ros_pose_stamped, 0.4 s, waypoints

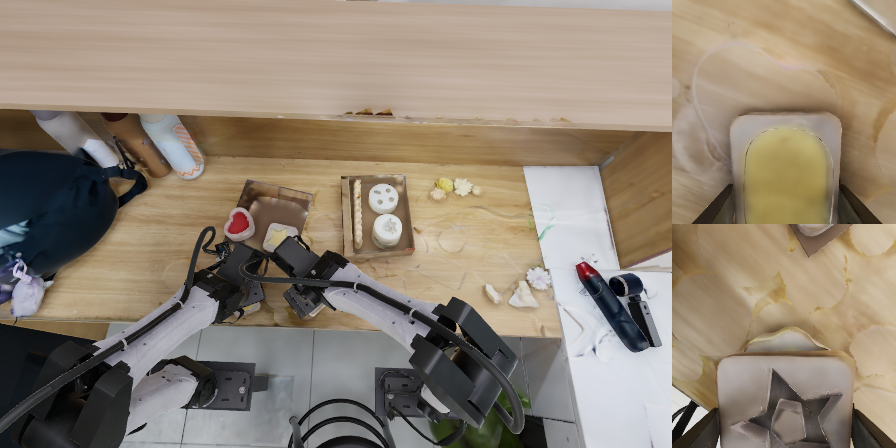R 210 17 57, 16 13 -98, 68 -73 1, 79. L 208 188 15, 25 11 -96, 39 -92 0, 62. Camera 20 -33 852, 41 1 -91, 3 -100 1
right_pose: {position: {x: 0.2096, y: 0.0166, z: 0.0571}, orientation: {x: -0.925, y: -0.364, z: -0.100, w: 0.032}}
right_gripper: {position: 0.0794}
left_pose: {position: {x: 0.2083, y: 0.1883, z: 0.0152}, orientation: {x: -0.971, y: -0.195, z: -0.135, w: 0.028}}
left_gripper: {position: 0.0621}

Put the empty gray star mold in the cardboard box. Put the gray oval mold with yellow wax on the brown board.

right_pose: {position: {x: 0.2914, y: -0.0244, z: 0.1384}, orientation: {x: -0.954, y: -0.268, z: -0.131, w: 0.038}}
right_gripper: {position: 0.0672}
left_pose: {position: {x: 0.2476, y: 0.1705, z: 0.0849}, orientation: {x: -0.980, y: -0.144, z: -0.139, w: 0.022}}
left_gripper: {position: 0.0499}
